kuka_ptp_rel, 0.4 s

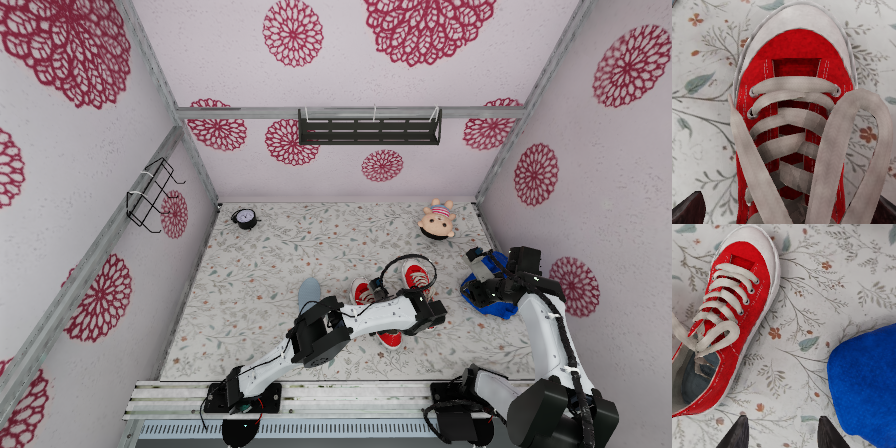R joints -20 64 51 -55 -21 -37, 250 -331 155, 48 20 -85, 37 -93 -1, 39. L joints -72 137 115 -77 -34 -102, 222 -73 53, 49 30 -82, 47 -88 -4, 92. Camera -122 57 890, 64 0 -77, 0 -100 0

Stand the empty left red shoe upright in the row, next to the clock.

R: PTP_REL {A1 0.00, A2 0.00, A3 -0.12, A4 0.00, A5 0.14, A6 0.00}
R: GRIP(40.0)
L: PTP_REL {A1 0.43, A2 0.30, A3 -2.00, A4 2.58, A5 0.14, A6 0.27}
L: GRIP(93.2)
